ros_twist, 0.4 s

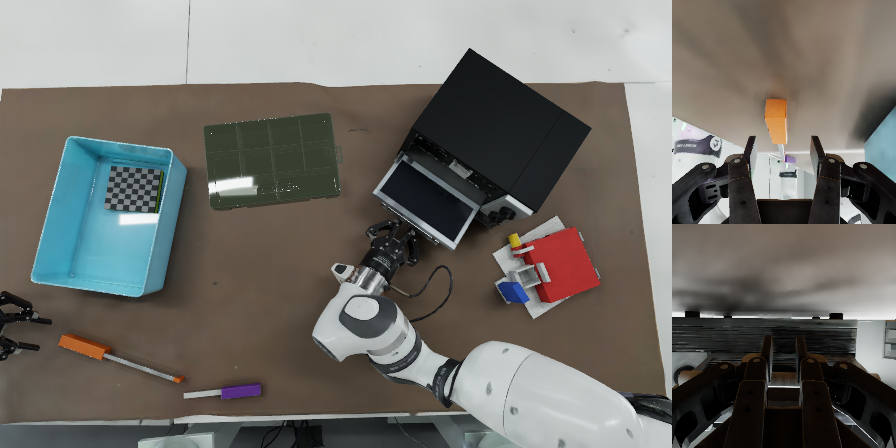R 582 -159 38, 75 -56 -35, 60 80 -1, 22. L 346 637 65, -28 -67 -68, 94 -34 -5, 51. Camera 458 19 877, 14 -1 -99, -1 -100 1

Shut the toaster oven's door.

right_twist: {linear: {x: 0.047, y: -0.035, z: 0.106}, angular: {x: -0.09, y: -0.11, z: 0.00}}
right_gripper: {position: 0.022}
left_twist: {linear: {x: 0.000, y: 0.000, z: 0.000}, angular: {x: 0.00, y: 0.00, z: 0.00}}
left_gripper: {position: 0.050}
